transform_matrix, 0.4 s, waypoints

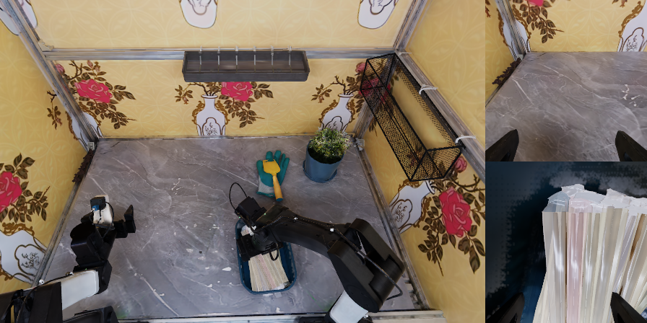R 224 -95 32, 10 13 -99, 36 -93 -8, 81. L 332 344 115, 96 7 -27, 6 -100 -3, 92. Camera -114 -39 882, 64 -2 -77, -3 -100 0
right matrix: 0.928 0.358 0.100 0.224 0.345 -0.930 0.128 -0.095 0.139 -0.084 -0.987 0.032; gripper: 0.081
left matrix: 0.272 0.060 0.960 0.332 -0.010 -0.998 0.065 0.344 0.962 -0.028 -0.271 0.115; gripper: 0.092

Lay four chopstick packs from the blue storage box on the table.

right matrix: 0.923 0.362 0.132 0.228 0.356 -0.932 0.065 -0.107 0.147 -0.013 -0.989 0.031; gripper: 0.052
left matrix: 0.272 0.060 0.961 0.332 -0.010 -0.998 0.065 0.344 0.962 -0.028 -0.270 0.115
